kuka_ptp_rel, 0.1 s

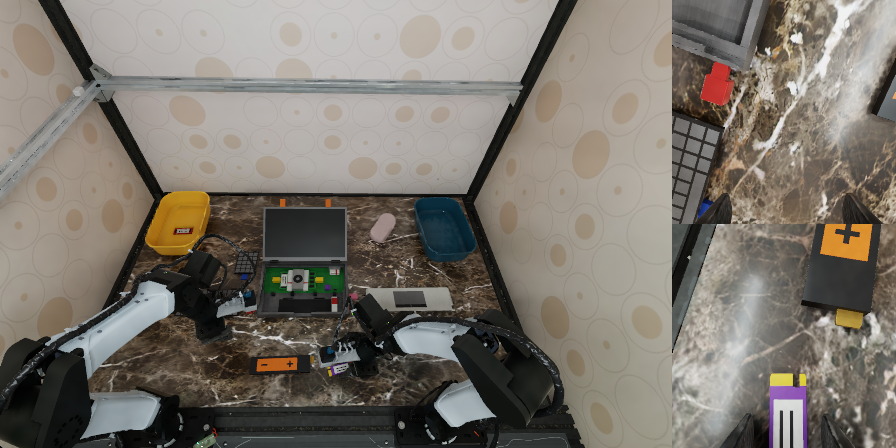R joints 40 83 27 -17 -31 -59, 129 -85 14, -14 57 -81, 97 23 0, 41. L joints -17 76 45 -51 11 52, 213 205 76, 8 -23 -97, -94 -34 0, 62. Camera -129 -50 875, 65 -2 -76, -1 -100 2

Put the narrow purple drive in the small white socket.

R: PTP_REL {A1 0.00, A2 0.02, A3 -0.01, A4 0.00, A5 -0.02, A6 0.06}
R: GRIP(15.0)
L: GRIP(62.2)
